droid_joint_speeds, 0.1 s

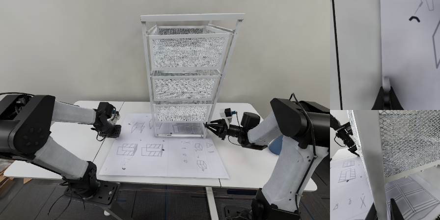R joints -3 113 37 53 -77 -17, 355 -163 107, 26 96 -8, 96 -27 -10, 18. L joints 6 82 33 -20 1 1, 276 338 19, 36 3 -93, 9 -100 0, 8. Camera -117 -25 582, 75 14 -64, 17 -99 -2

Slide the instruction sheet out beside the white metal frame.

[0.00, 0.00, 0.00, 0.00, 0.00, 0.00, 1.00, 0.62, 0.11, 0.08, -0.01, 0.23, 0.56, 1.00]
